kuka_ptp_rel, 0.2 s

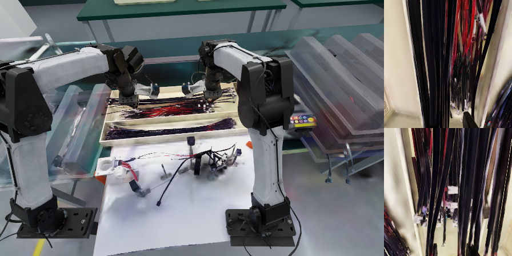R joints 17 127 112 -64 3 -80, 458 -181 103, 18 1 -98, 98 11 18, 29. L joints -25 125 108 -64 -7 58, 426 135 103, 19 4 -98, -97 -12 -20, 23. Camera -65 -108 607, 59 0 -81, 0 -100 0

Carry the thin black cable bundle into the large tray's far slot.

R: PTP_REL {A1 -0.61, A2 4.31, A3 5.95, A4 1.11, A5 0.25, A6 -0.80}
R: GRIP(25.9)
L: PTP_REL {A1 0.93, A2 3.84, A3 5.02, A4 1.39, A5 -1.09, A6 1.47}
L: GRIP(20.0)
